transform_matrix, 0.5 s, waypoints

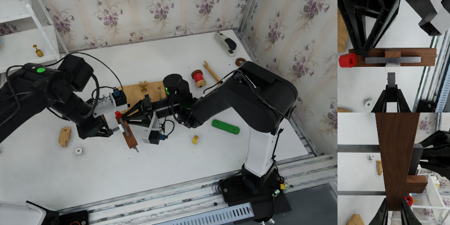R 254 45 125, -2 99 -16, 14 16 98, 19. L 204 105 157, -8 -37 -93, -95 -24 18, 15. Camera -115 -8 712, 52 -12 -84, -21 -98 0
right matrix: -0.990 0.138 -0.019 0.254 0.003 0.157 0.988 0.045 0.139 0.978 -0.156 0.125; gripper: 0.019
left matrix: 0.288 -0.954 -0.078 0.204 -0.898 -0.241 -0.369 0.105 0.333 0.177 -0.926 0.157; gripper: 0.015

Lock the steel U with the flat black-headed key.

right gripper: 0.000
left matrix: 0.284 -0.955 -0.081 0.204 -0.898 -0.236 -0.371 0.102 0.335 0.178 -0.925 0.157; gripper: 0.000
